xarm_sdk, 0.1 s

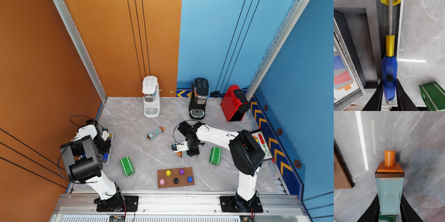R 265 -79 28, 1 0 -100, 100 7 1, 36. L 258 428 37, -1 -3 -100, 7 -100 3, 25. Camera -123 59 877, 64 1 -76, 1 -100 0
right.set_servo_cartesian([264.9, -78.9, 28.4, 179.7, -0.1, 93.9])
right.set_gripper_position(319)
left.set_servo_cartesian([258.4, 428.4, 36.8, 178.5, 1.0, 4.3])
left.set_gripper_position(223)

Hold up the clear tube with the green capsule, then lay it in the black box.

right.set_servo_cartesian([265.1, -78.8, 36.2, 179.7, -0.1, 93.9])
right.set_gripper_position(0)
left.set_servo_cartesian([263.6, 430.4, 38.0, 178.6, 0.9, 4.3])
left.set_gripper_position(0)
